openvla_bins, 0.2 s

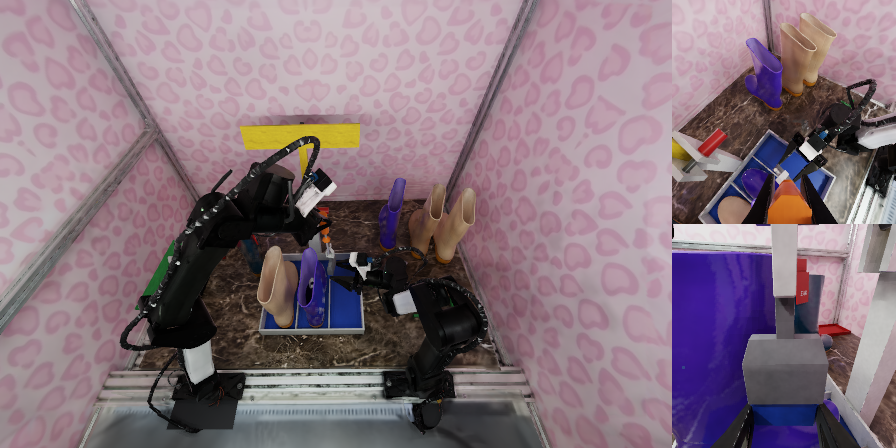R 0 147 808, -98 -15 12, 19 -77 61, 47. L -27 -8 601, 67 2 74, 57 62 -53, 20. Camera 889, -2 -63 -78

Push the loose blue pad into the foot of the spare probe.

128 128 128 128 128 128 11 128 128 128 128 128 128 0
